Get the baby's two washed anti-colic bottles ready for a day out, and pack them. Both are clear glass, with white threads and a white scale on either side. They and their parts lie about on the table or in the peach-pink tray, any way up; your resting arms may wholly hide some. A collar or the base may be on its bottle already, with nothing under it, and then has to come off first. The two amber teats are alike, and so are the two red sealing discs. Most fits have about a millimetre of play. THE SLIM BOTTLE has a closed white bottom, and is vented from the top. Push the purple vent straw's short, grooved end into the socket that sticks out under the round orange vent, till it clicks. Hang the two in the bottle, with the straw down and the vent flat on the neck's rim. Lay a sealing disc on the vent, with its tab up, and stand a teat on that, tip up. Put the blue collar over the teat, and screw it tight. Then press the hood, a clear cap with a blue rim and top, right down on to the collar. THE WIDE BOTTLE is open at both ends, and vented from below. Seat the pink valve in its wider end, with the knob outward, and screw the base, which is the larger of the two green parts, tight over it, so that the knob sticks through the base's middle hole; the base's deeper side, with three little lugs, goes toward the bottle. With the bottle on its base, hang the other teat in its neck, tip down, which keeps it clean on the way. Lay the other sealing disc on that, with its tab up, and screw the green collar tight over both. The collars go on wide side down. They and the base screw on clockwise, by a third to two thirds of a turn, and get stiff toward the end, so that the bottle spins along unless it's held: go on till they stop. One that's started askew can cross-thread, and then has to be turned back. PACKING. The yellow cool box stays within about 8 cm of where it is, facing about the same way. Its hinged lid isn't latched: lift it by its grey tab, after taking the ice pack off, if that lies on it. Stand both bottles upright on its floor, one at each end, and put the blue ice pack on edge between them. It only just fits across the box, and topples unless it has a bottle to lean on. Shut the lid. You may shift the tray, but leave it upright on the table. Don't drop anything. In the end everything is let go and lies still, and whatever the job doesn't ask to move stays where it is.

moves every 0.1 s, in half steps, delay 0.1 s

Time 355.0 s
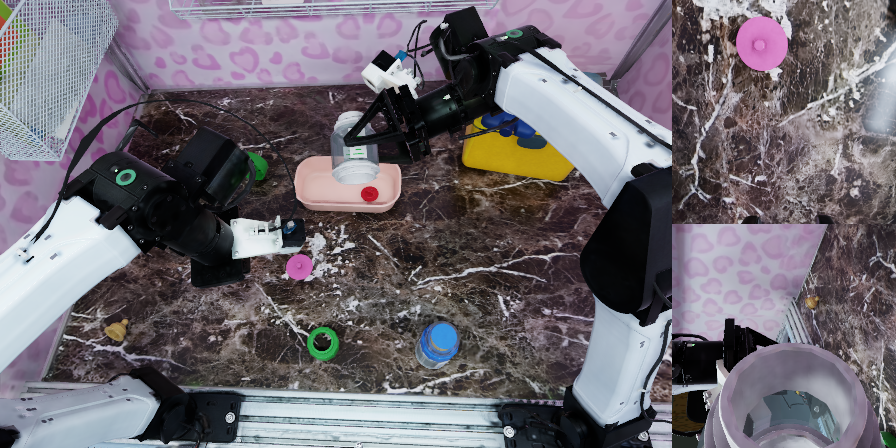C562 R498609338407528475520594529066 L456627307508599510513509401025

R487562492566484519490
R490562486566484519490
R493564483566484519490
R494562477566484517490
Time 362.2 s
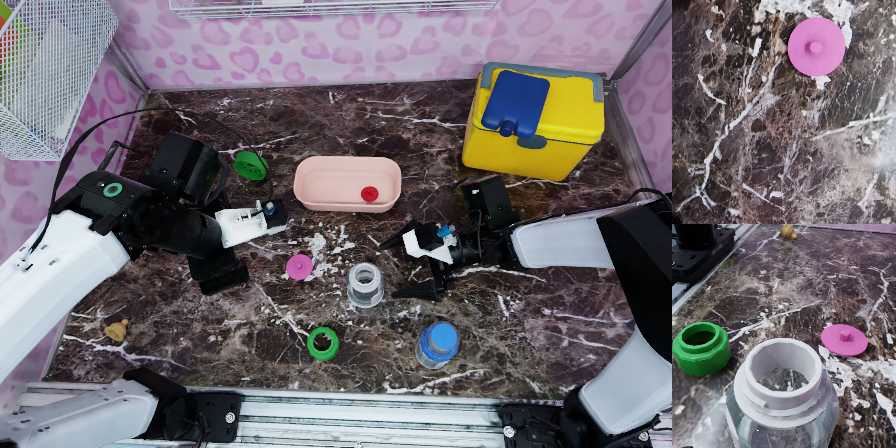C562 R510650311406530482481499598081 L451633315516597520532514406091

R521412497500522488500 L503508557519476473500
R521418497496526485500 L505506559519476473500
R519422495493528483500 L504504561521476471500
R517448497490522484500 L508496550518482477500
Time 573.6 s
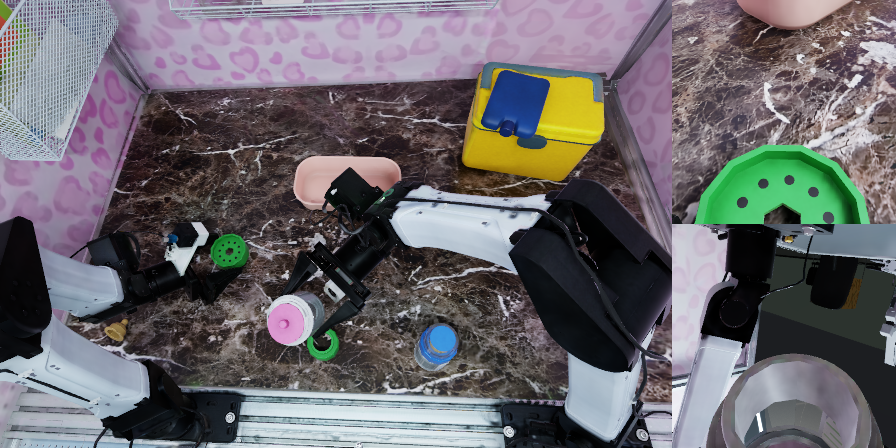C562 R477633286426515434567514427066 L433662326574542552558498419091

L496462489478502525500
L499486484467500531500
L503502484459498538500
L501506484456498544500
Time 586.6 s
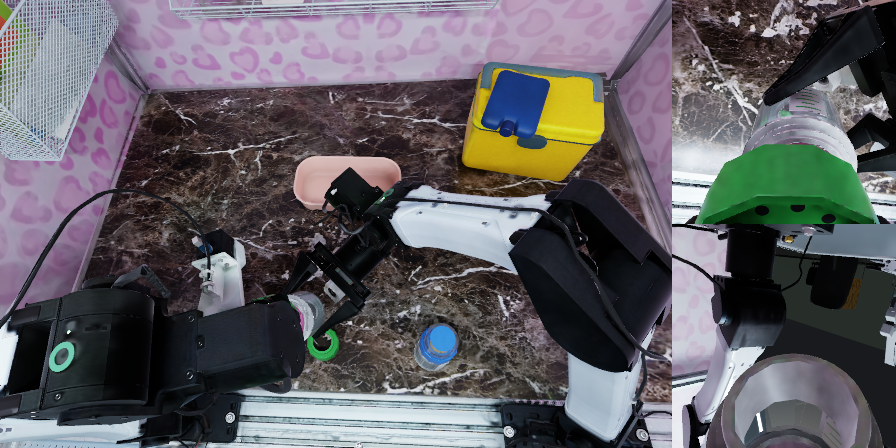C562 R477633286426515434567514427066 L470613280522589539595471514068

L502496500
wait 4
L505504497
L509508497
L511512498
L512516498
L512518498
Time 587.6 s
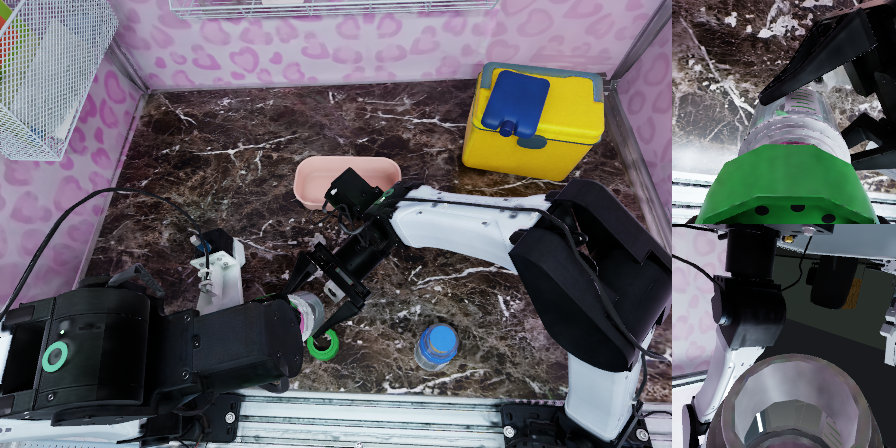C562 R477633286426515434567514427066 L471612280523589539594469514068

L512520498
L508520499
L506518499
L506518499
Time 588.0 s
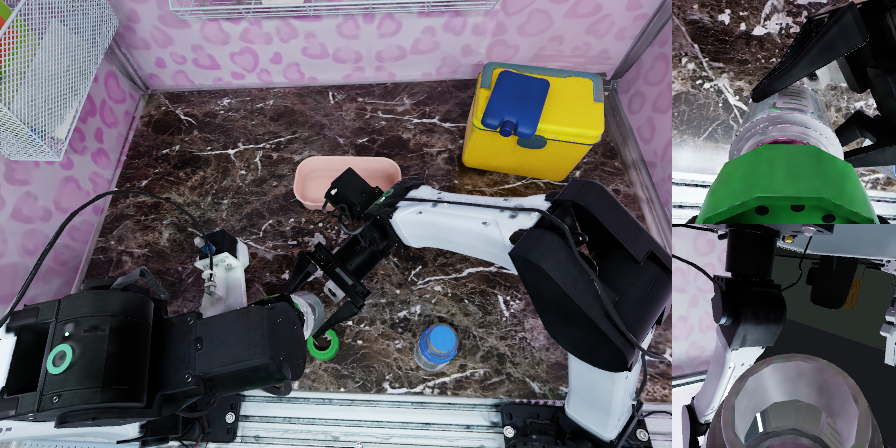C562 R477633286426515434567514427066 L472612279524589539594468513068

L504518499
L504518501
L504514501
L504506501
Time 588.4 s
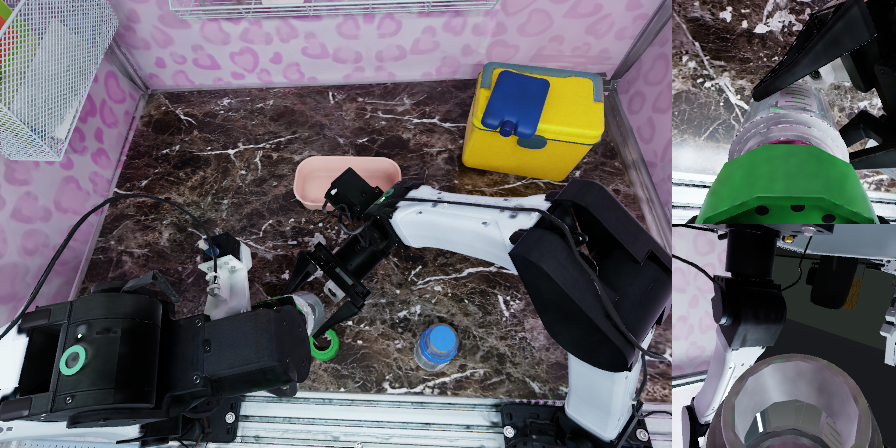C562 R477633286426515434567514427066 L472614279523589539594470514068

hold
hold
hold
hold
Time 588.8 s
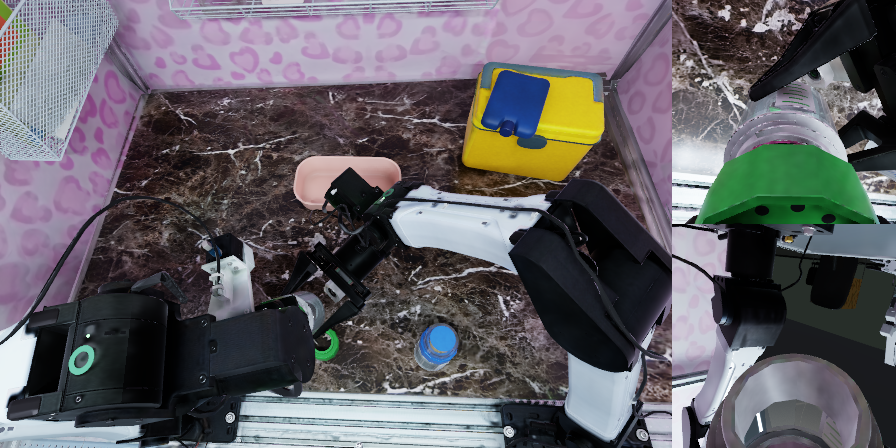C562 R477633286426515434567514427066 L473615279523589539594469514068

L500506502
L499512504
L499510504
L501508506
L505508507
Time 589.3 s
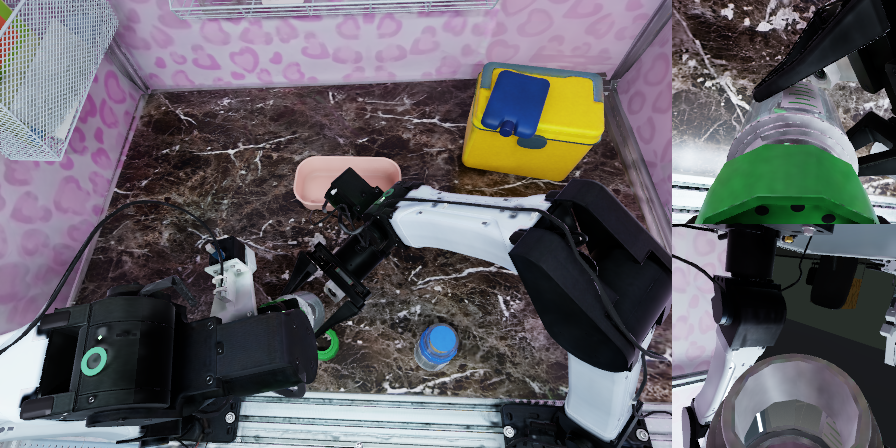C562 R477633286426515434567514427066 L473617279522589539594470514068

L503506507
L503506507
L503506509
L503508509
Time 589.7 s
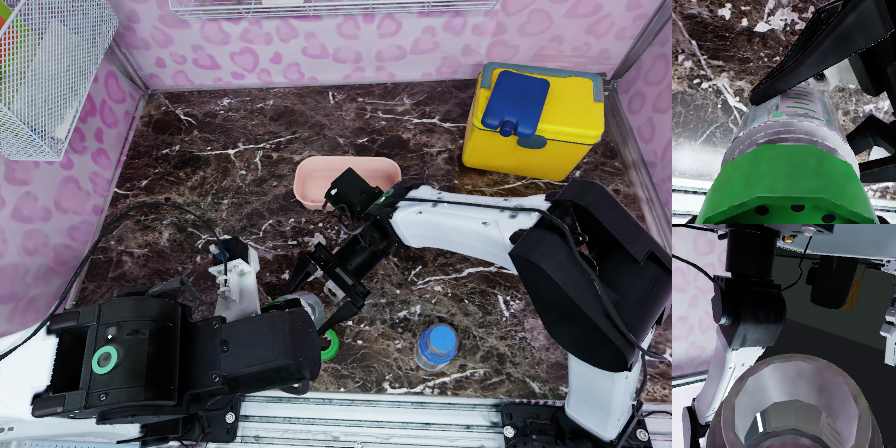C562 R477633286426515434567514427066 L473618280522589539594470515068

L501508506
L501506504
L501508504
L501510504
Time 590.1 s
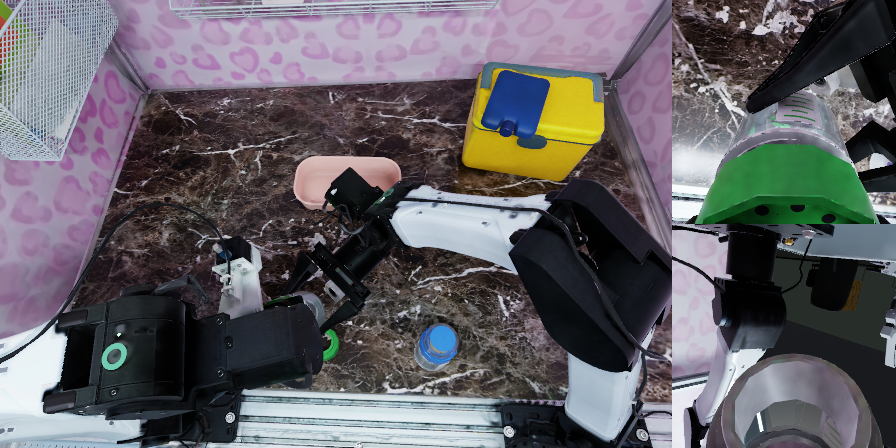C562 R477633286426516435567514427066 L474619281522589540594470515068

L500500500500500500490
R500496498 L500500500
R498494498
R498494498
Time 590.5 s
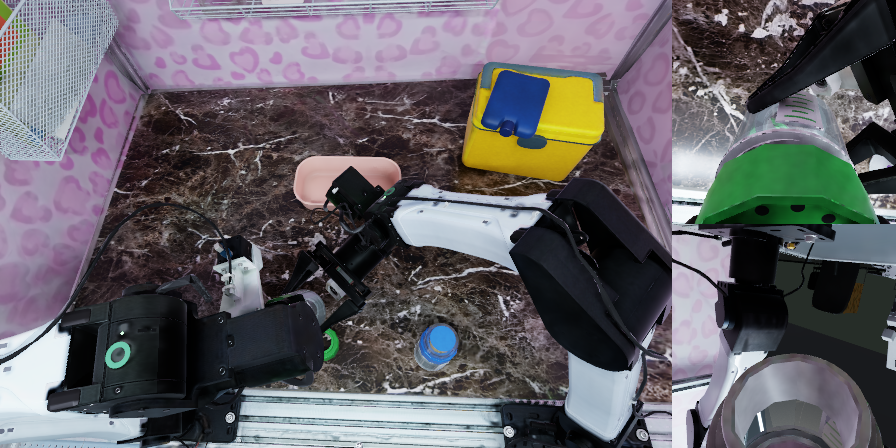C562 R477634286426517435567514427066 L474620281523589540594469515068

R498494498 L498500502498502498490
R498494498 L498500502499502496490
R498494498
R498494498
R500498498
hold
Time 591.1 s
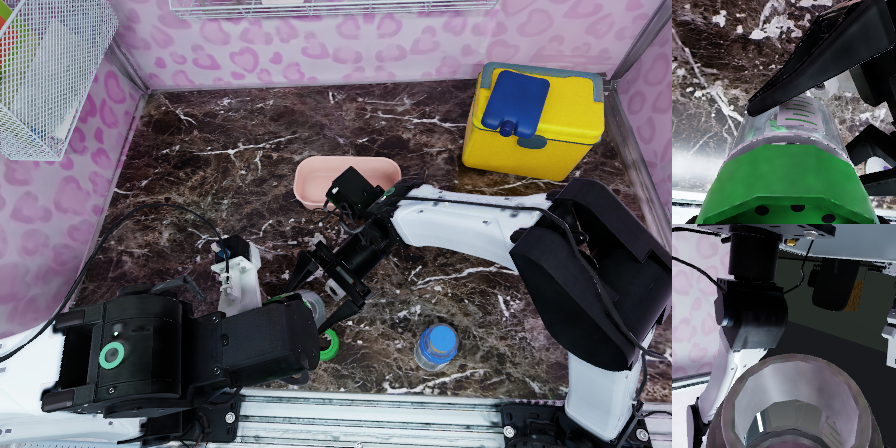C562 R477633286426516435567514427066 L474620282524588541594468515068

hold
hold
L498504500505522509490
L498504500509542518490
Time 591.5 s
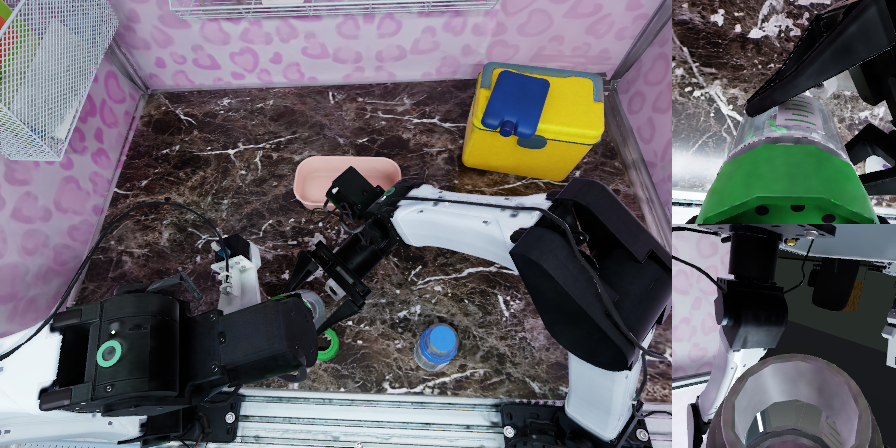C562 R477633286426516435567514427066 L474620282525588540594468513068

L498504498514558527490
L498504498515566533490
L496506497517570535490
L496506497517572535490
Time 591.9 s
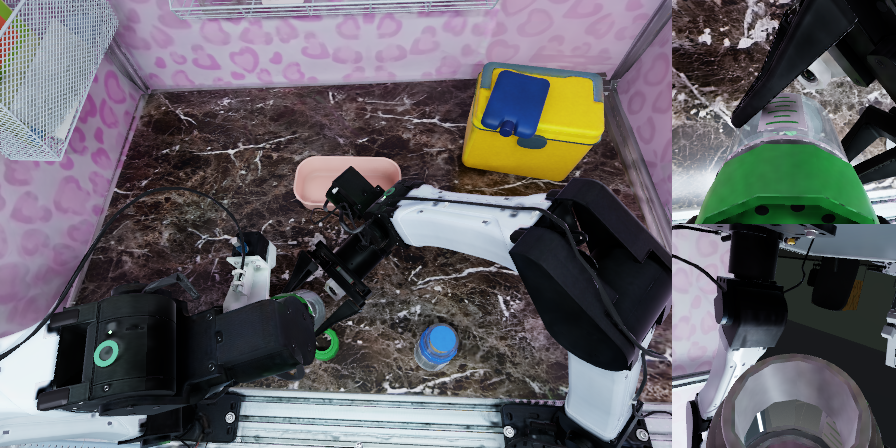C562 R477633286426515435567515427066 L474620282526588539597477487068

L496506497519572535490
L496506499519572535490
L496508499519574535490
L496506499519574535490
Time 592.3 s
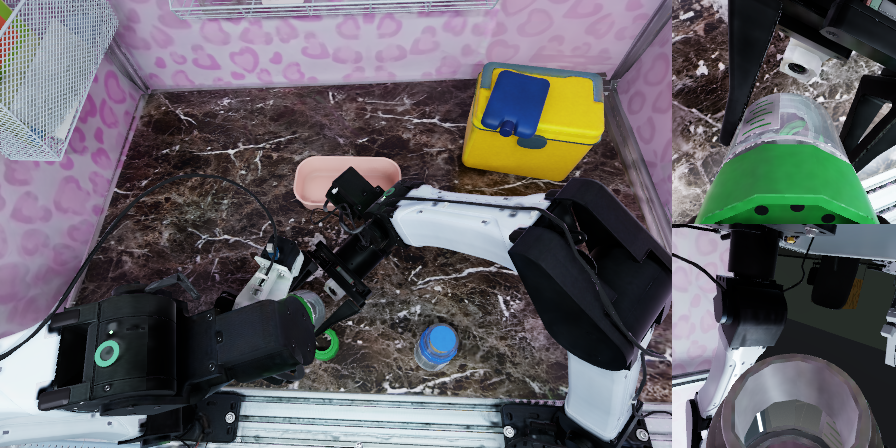C562 R477633286426515435567515427066 L474620282525589538589495454068

L496508499518574537490
L496506499518574537490
L496508499518574537490
L496508499518574537490
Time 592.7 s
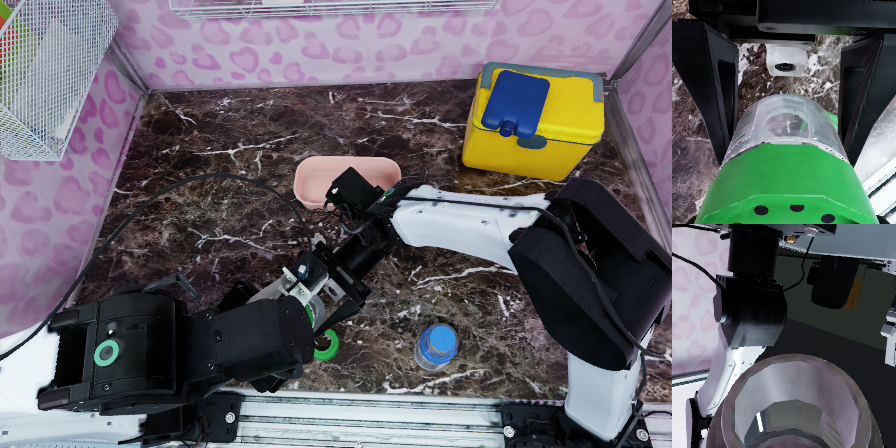C562 R477633286426515435567515427066 L474620282524590537566512426068

L496508499518572537490
L496508499519572535490
L496508499519572535490
L496508499518574537490
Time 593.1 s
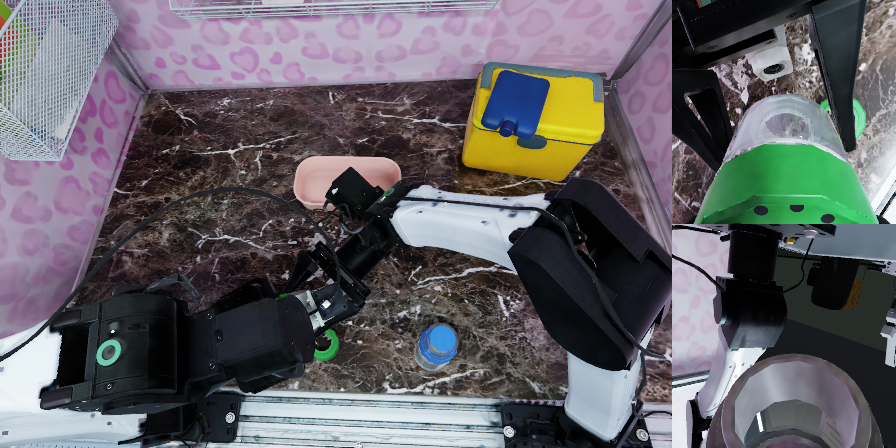C562 R477634286426515435567514427066 L474621282523590537534528410068

L496506499518574537490
R500496500 L496506499518574537490
R500496500 L496506501519574535490
L496506501519574535490
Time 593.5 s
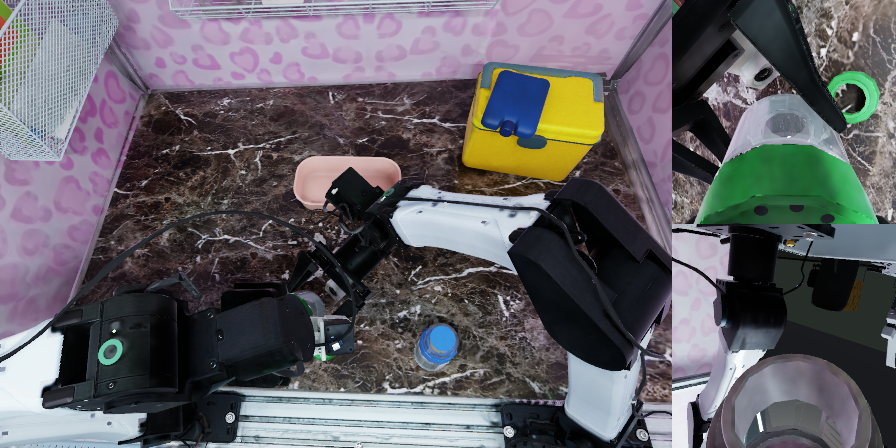C562 R477634286426516435567514427066 L474621282521591537497538408068

R500496500 L496506501519574535490
R500494500 L496504501518574537490
R500494500 L496504501518574537490
R500494500 L494504501518574537490
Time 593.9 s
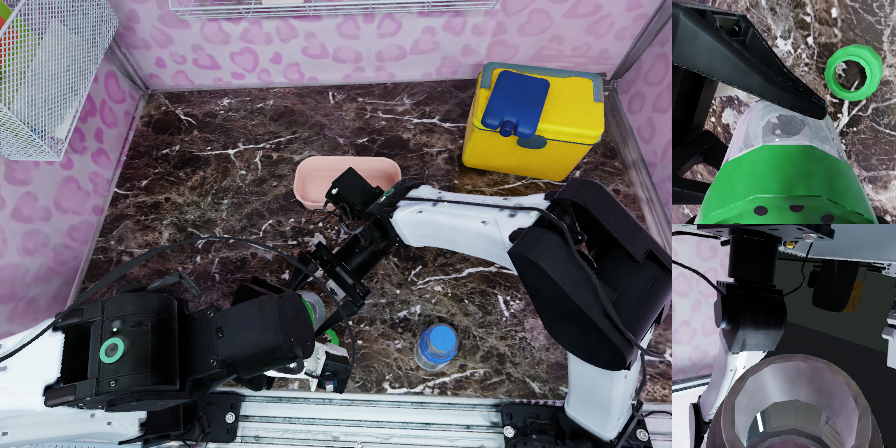C562 R477634286426516435567513427066 L474622282520591537459542419068

R500494500 L494506501520574538490
R500496500 L494506501520576538490
R500496500 L494506501520576538490
R498496498 L494506501518576537490
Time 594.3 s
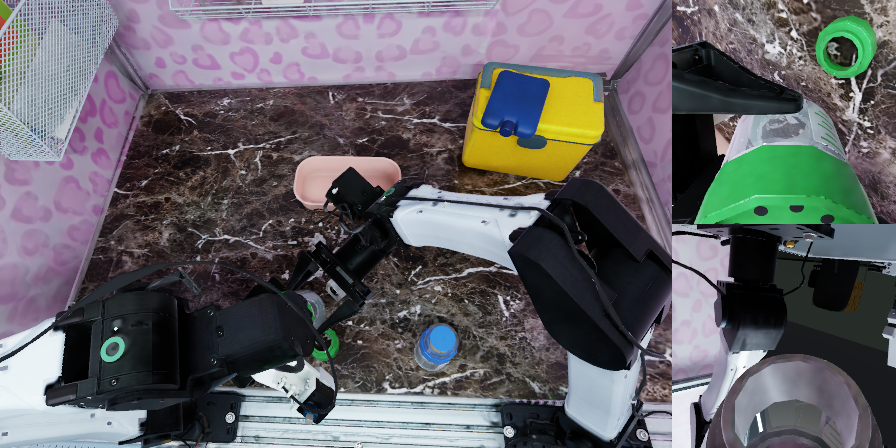C562 R477634286426516435567513427066 L474622282520590538428540443068

R498496498 L494506501518574537490
R498496498 L494506501518576539490
R499496494 L500500500500500500490
R498498488 L500500500500500500490
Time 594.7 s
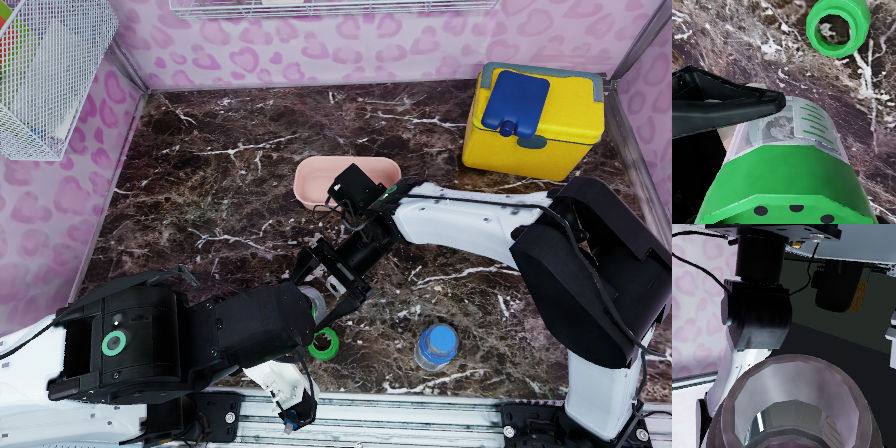C562 R477634288424516436566515426066 L474622284520589540415536462068

R499498484
R500498488
R500498490
R500498490 L500502500500502502516
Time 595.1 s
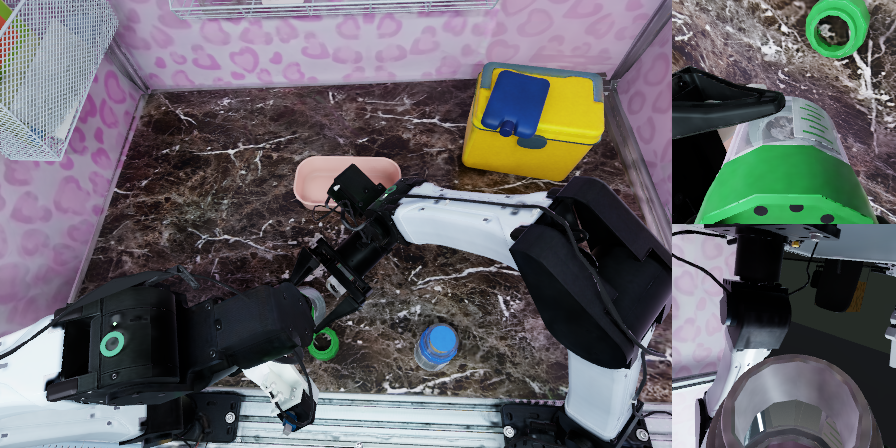C562 R477634288425516436566514426066 L474622283520590540415536462068

R499498492 L500502500500502502516
R499498492 L500502500502502502515
R504510513503504492490
R507518530506510489490
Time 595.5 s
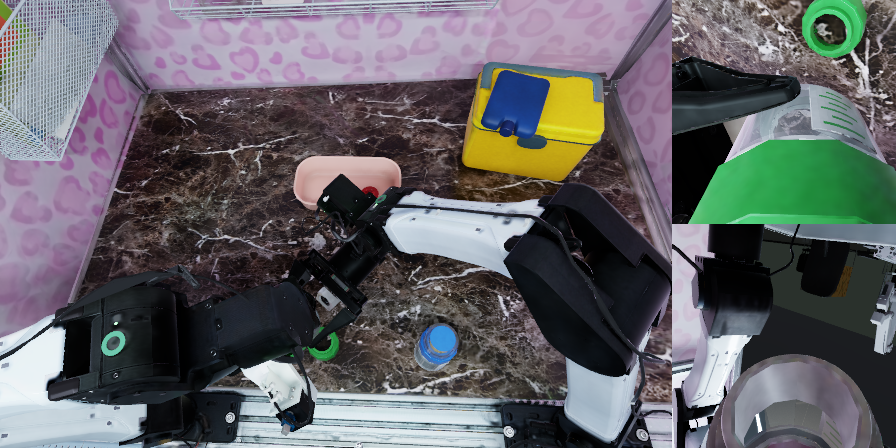C562 R476631282429510431570515430066 L474622284519590540414535463082

R507518532508510489490 L502498498
R502518523508508491490 L502498498
R498516512507504493490
R495512505505502495490
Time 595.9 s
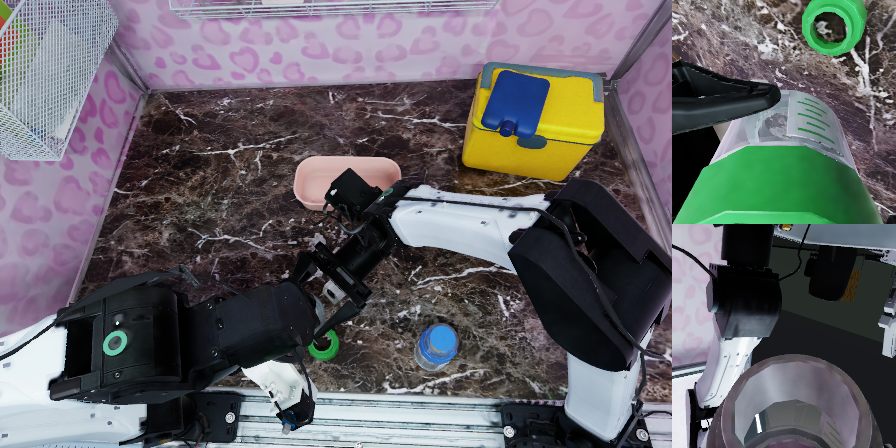C562 R477632285426512433568514428066 L474622284519590540414535463082

R495508503
R497504504
hold
hold
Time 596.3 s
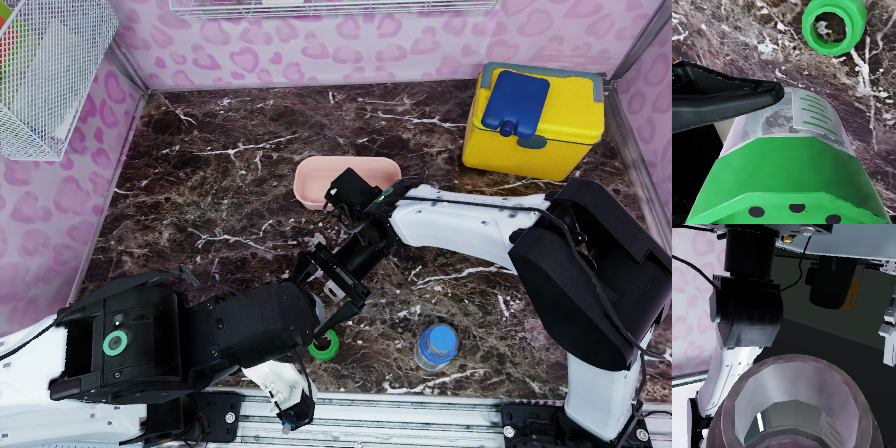C562 R477633286426515434567514428066 L474622284519590540414535463082

hold
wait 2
L493476491498498498500
L487454482498496498500
R504504503511500494490 L475444480499490496500
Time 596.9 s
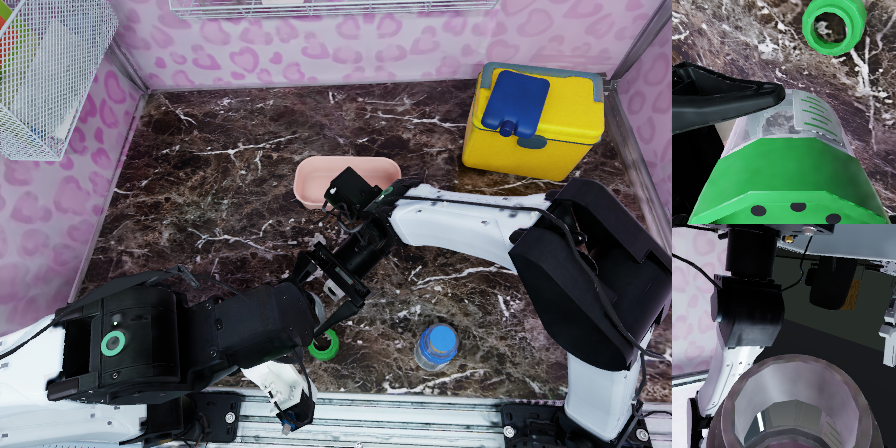C562 R477633286426515434567515428066 L474621283519590540414535463082

R507504505524500488490 L460450483497482495500
R513506510537500482490 L445470499495470493500
R519508509544500477490 L439482512494462489500
R525504508551498476490 L436492520492456485500
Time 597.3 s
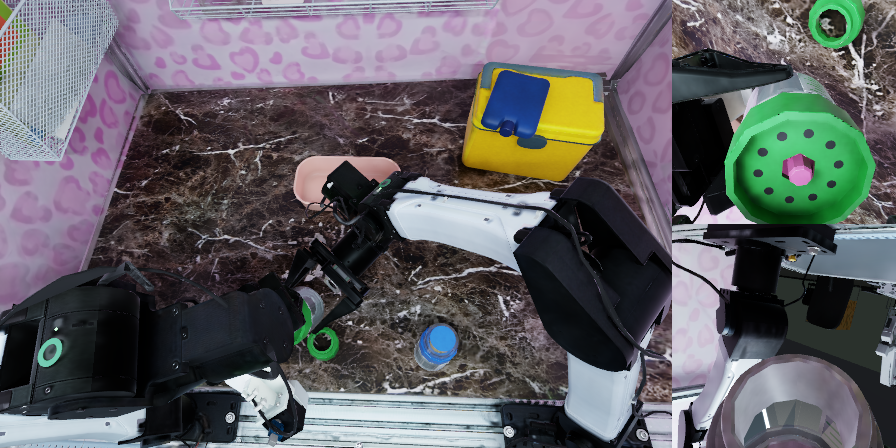C562 R477634287427526437568519429066 L471613281520589540419539456083

R527500508553498474490 L437500526491452482500
R529498511555498474490 L440510523491452482500
R527502510555498472490 L442516519488454484500
R527506508555496472490 L446516518486456484500
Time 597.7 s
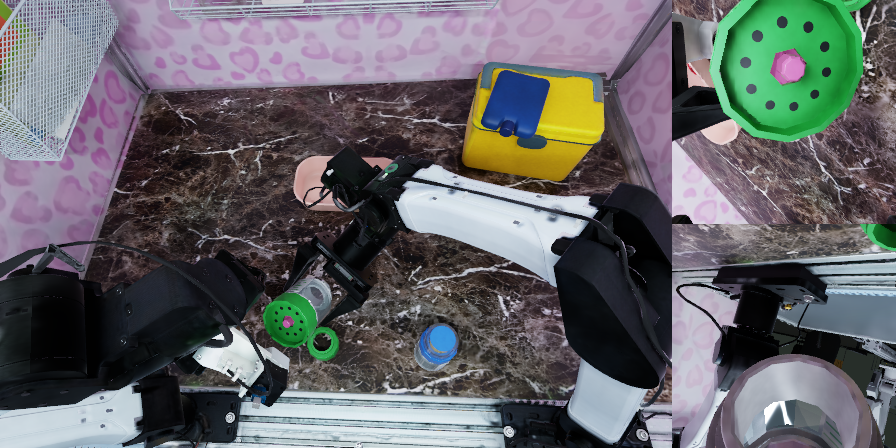C562 R479634290431548446570527434066 L461611286519588545438546436083

R526506512557496471490 L448516518487456482500
R528506517557498471490 L451516516485458479500
R527502521559498473490 L455516515485460477500
R529500523559498473490 L459514516487460478500
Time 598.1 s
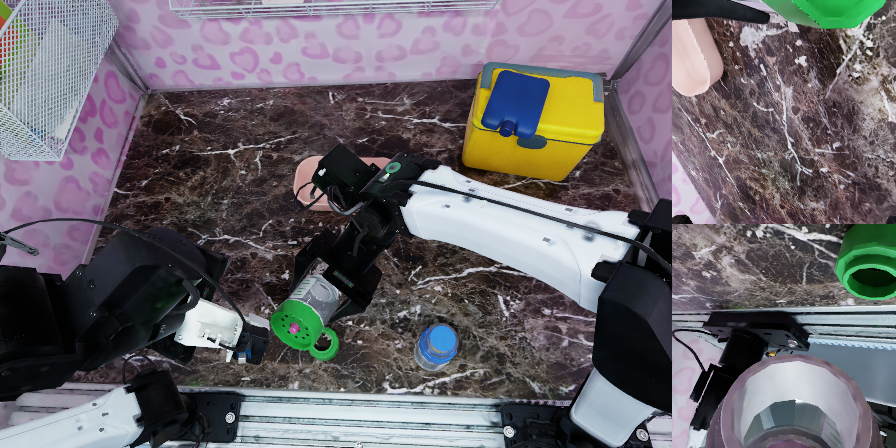C562 R482635291439568459575533443066 L451612291514588545461547421083

R528500525559498473490 L465512517488462476500
R528498527561498473490 L469510519490462474500
R527496531561498473490 L468510521490462474500
R527496533561500473490 L477510519492470474500
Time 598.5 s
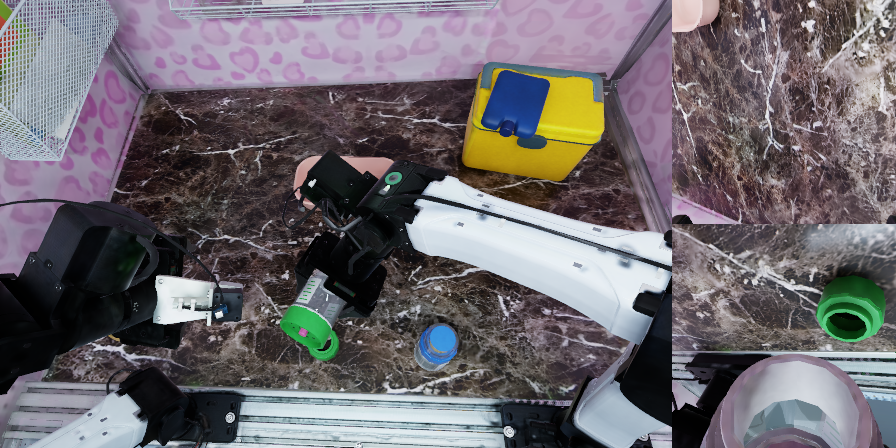C562 R485635292450583476581536453066 L442613295510589545490546412083

R529496535563500474490 L483508518496476477500
R531498535563500472490 L494506511497488481500
R532502538563500472490 L500504510499494484500
R534510538563502472490 L507504505500502488500
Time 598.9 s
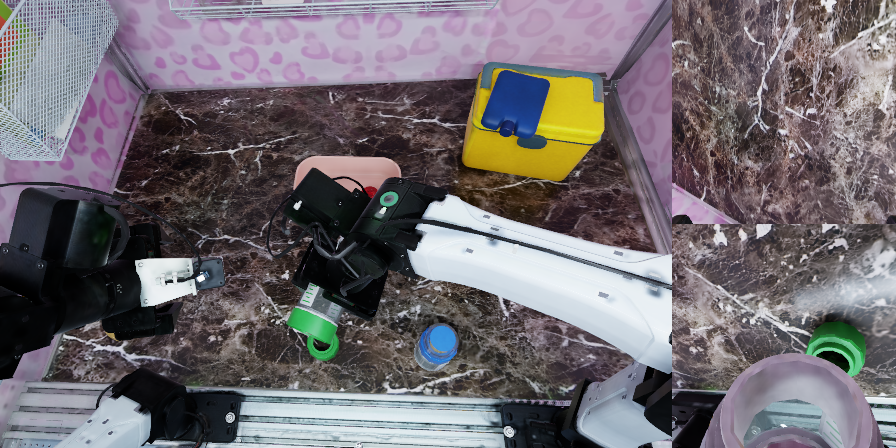C562 R487635293460591497586537464066 L436613298509589544511543410083

R536516540565502472490 L512504504502506490500
R531514544567502472490 L516504503501508494500
R529508547569502475490 L514504502501506494500
R526502551569502477490 L512504502501506494500
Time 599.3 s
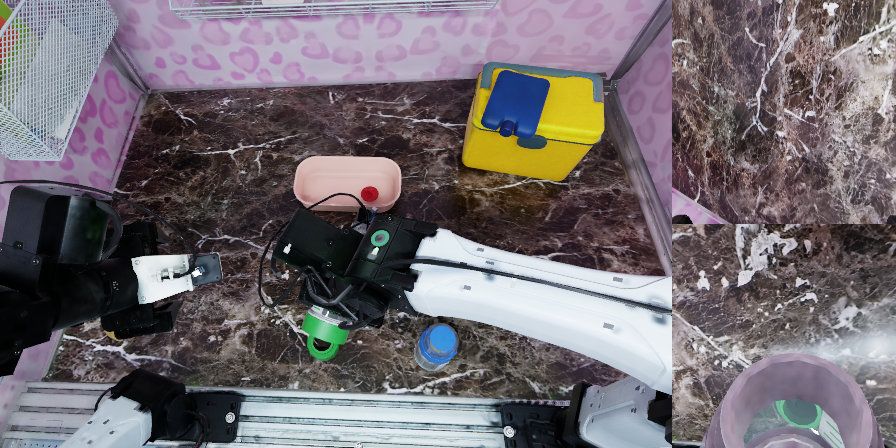C562 R491640294473594519592532475066 L436614298511589544513542410083

R528500553571504477490 L510504502501506494500
R526496553571504477490 L510502502503506496500
R526494553573504477490 L506500501
R526492551573502477490
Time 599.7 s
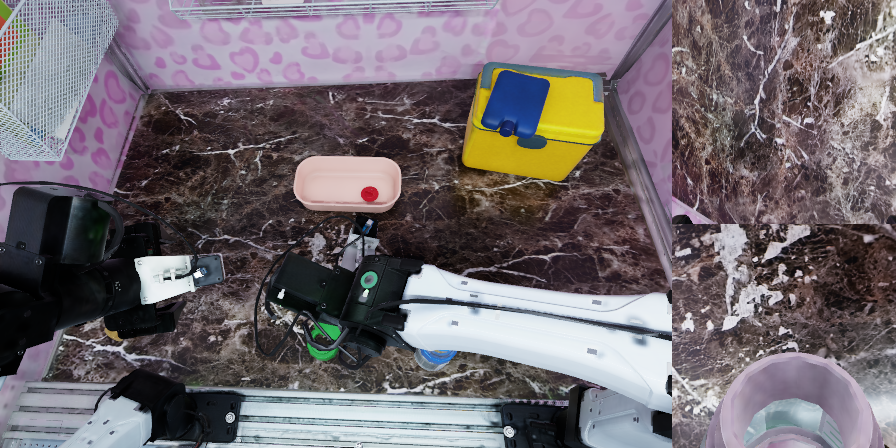C562 R493643297482589541595526484066 L437614298513589543512542410083

R528494551573504475490
R528494551573504475490
R526492551575504476490
R527498547575504474490
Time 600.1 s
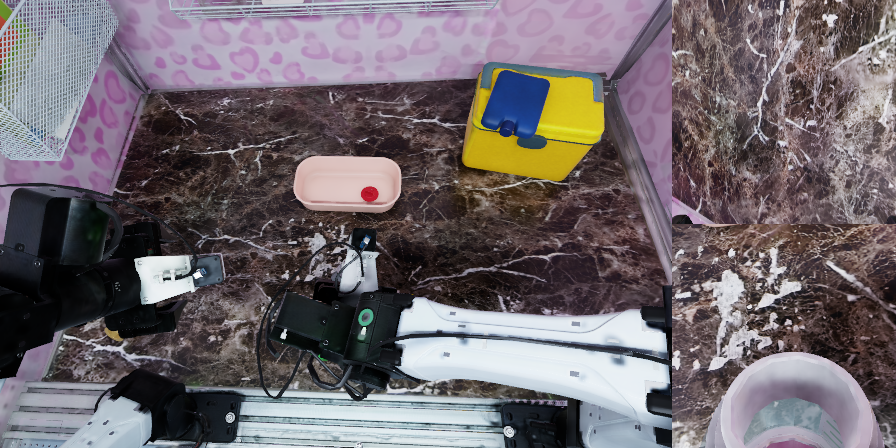C562 R496646300489577563598520493066 L437614298514589544512543410083

R527498545575506472490
R526494543575506472490
R526488541575506474490
R525488536569506477490
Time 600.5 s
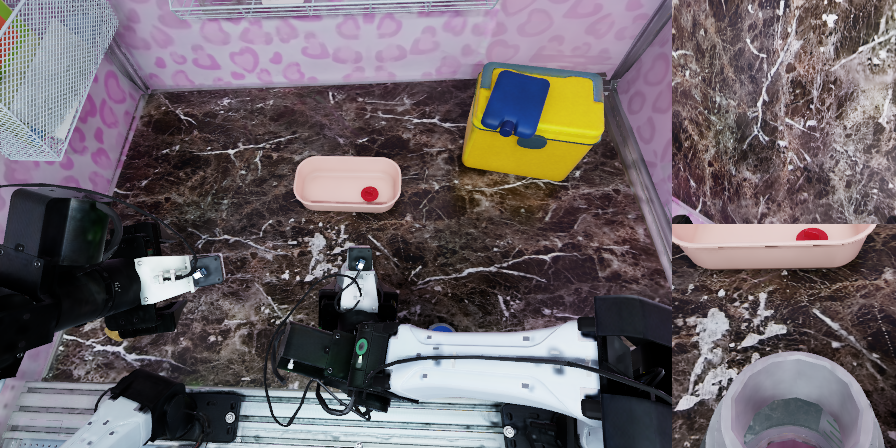C562 R498650304495560580600509499066 L437614298514589544512543410083

R523488530562506480490
R518484525551508486490
R515482519542508491490
R514484514535510494490
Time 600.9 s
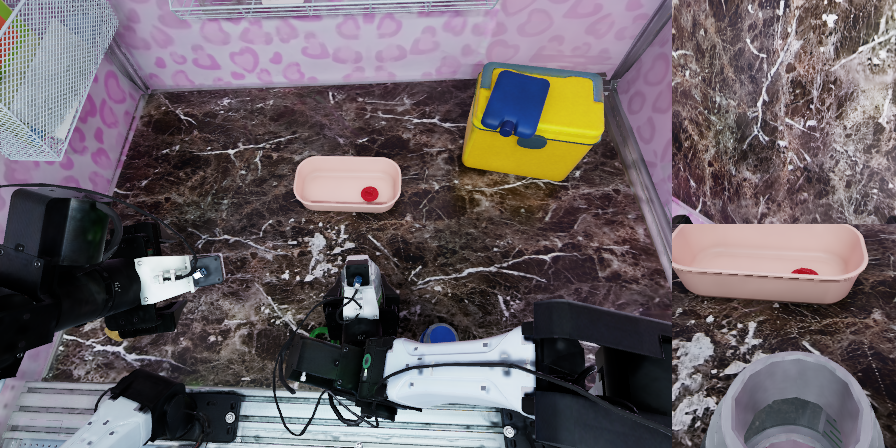C562 R500653307498544590600501502066 L437614298514589544512543410083

R518490511532510493490
R523494508528510490490
R525498506524508490490
R523496506524508492490
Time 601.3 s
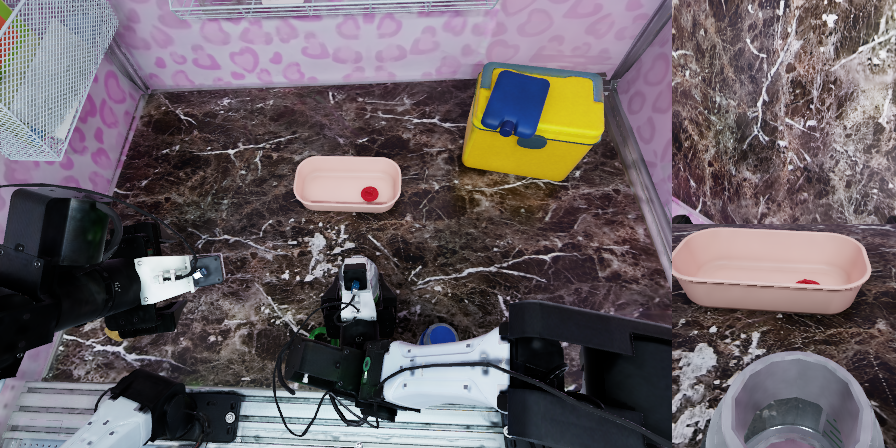C562 R499655308497539592600501502066 L437614298514589544512543410083

R522492504522508491490
R522490504521510493490
R524486504519510493490
R524484504519510493490
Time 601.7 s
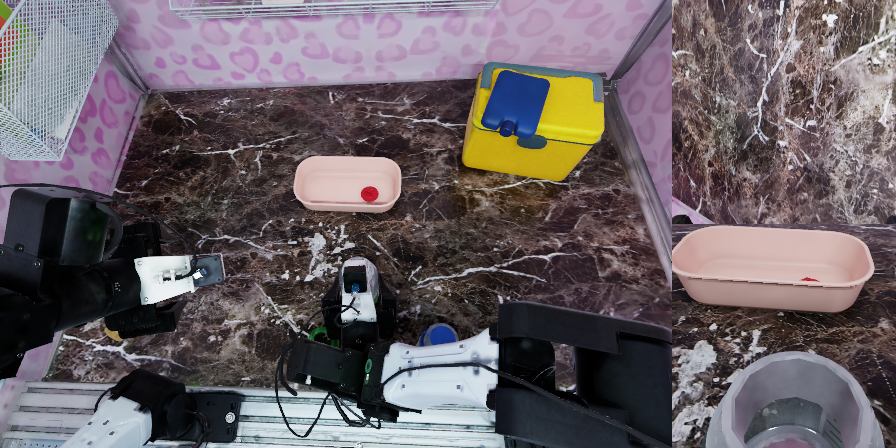C562 R499656308497538593600501503066 L437614298514589544512543410083

R524484504519510493490
R524484504519510493490
R524486504517510493490
R520486503515508492490
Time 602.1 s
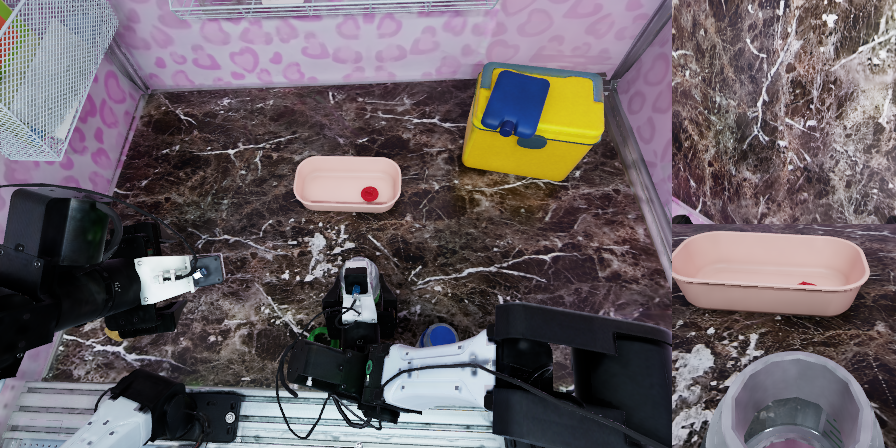C562 R500656308498535594600500502066 L437614298514589544512543410083

R515486505513508494490
R510488504509506497490
R506492503504504499490
R502496500
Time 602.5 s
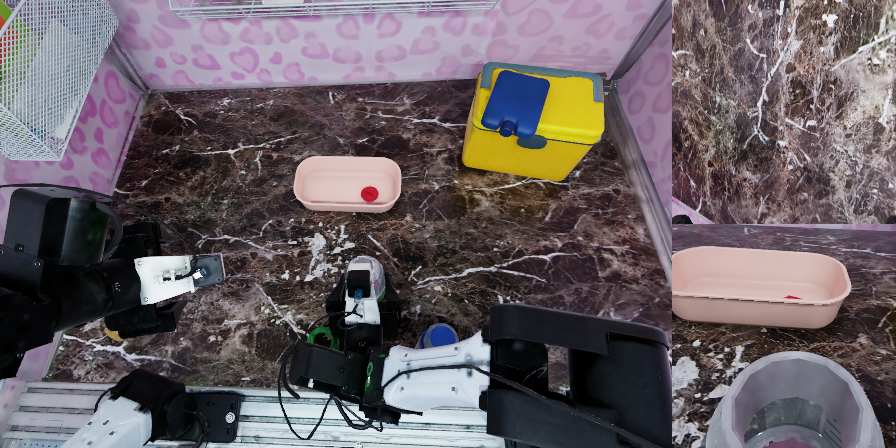C562 R502654309502530595600498499066 L437614298514589544512543410083

hold
hold
hold
R496502499
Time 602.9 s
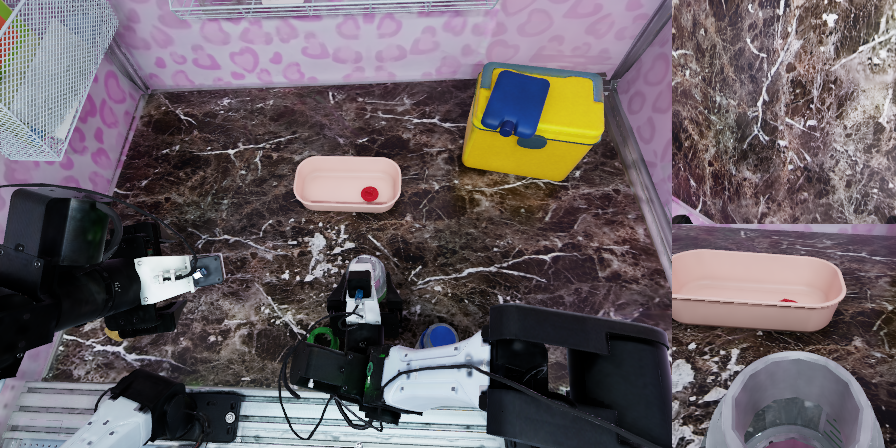C562 R502654309503529596600497498066 L437614298514589544512543410083

R496504501
R494508501
R496512499
R496514501
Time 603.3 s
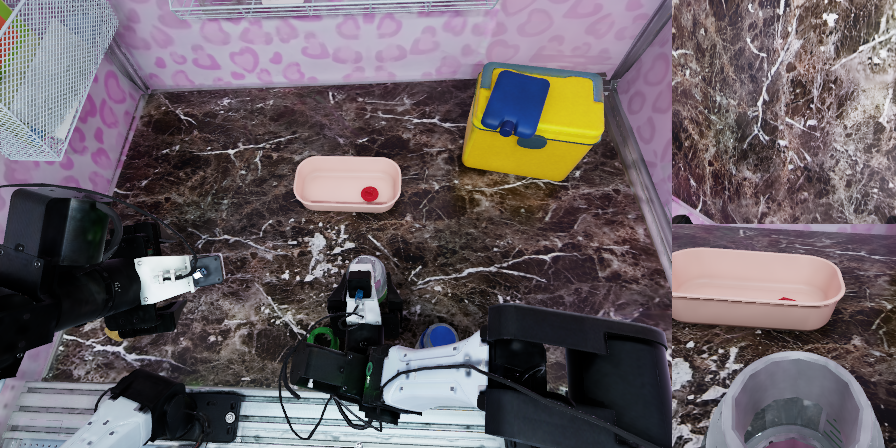C562 R502655309503530595600496498066 L437614298514589544512543410083

R494512501
R494512501
R494512501
R496514501
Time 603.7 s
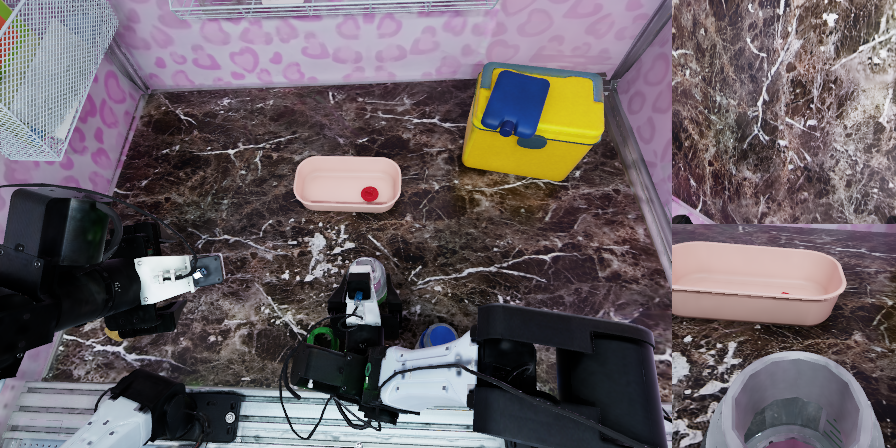C562 R502656309503529596600496498066 L437614298514589544512543410083

R496516499
R496520499
R498522498
R498524498
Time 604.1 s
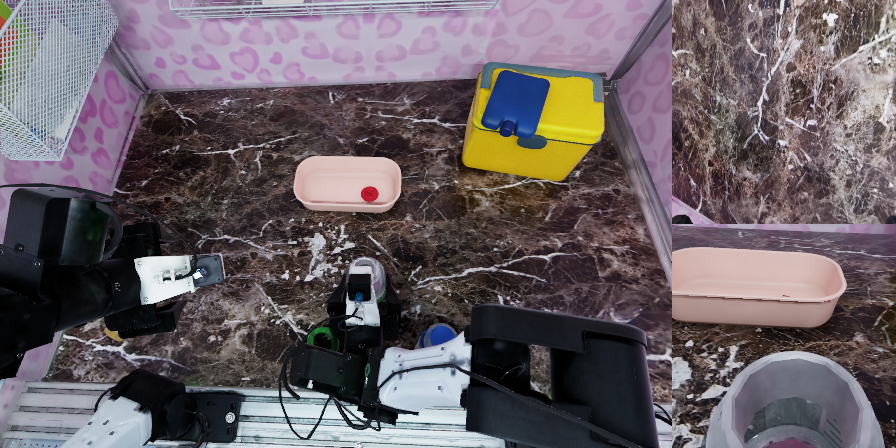C562 R502656309504527596600498497066 L437614298514589544512543410083

R500500500500500500490
hold
hold
hold
R500502500500500500516
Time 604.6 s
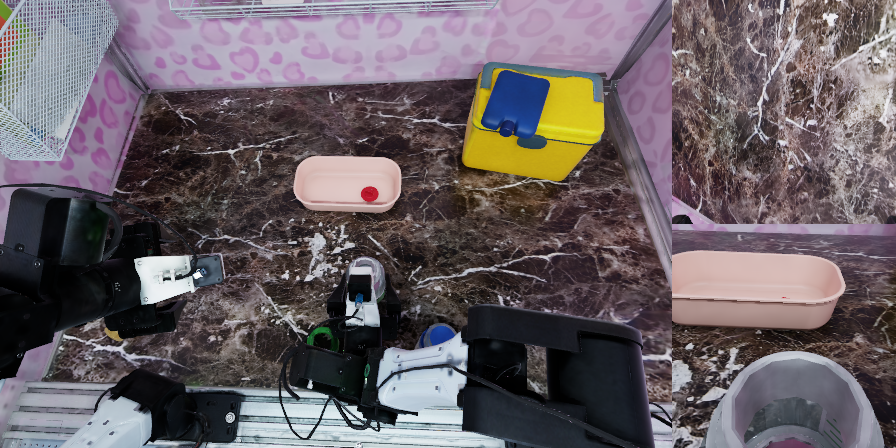C562 R502656309504527596600499496066 L437614298514589544512543410083

R500500500500500500516
R500500500500500500515
hold
R498504500
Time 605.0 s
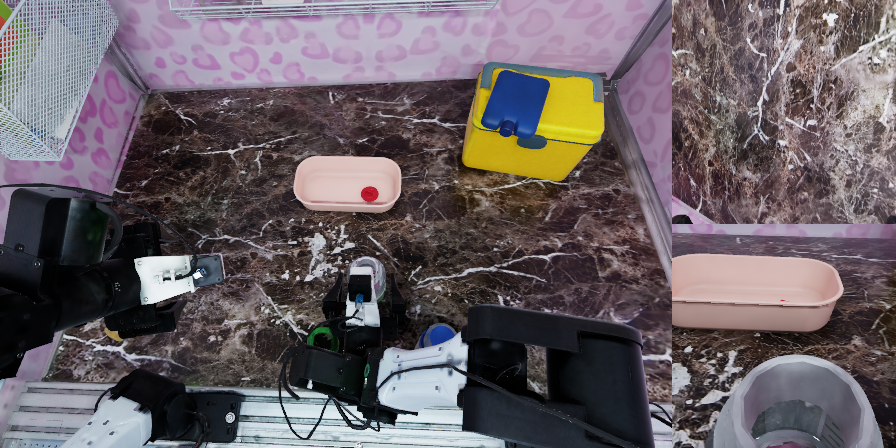C562 R502656309504526597600498496080 L437614298514589544512543410083

R498504500
R498504500
R498504500
R498504500
R498504500
R498504500
R498504500
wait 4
R499496471
R496490447
R498488447
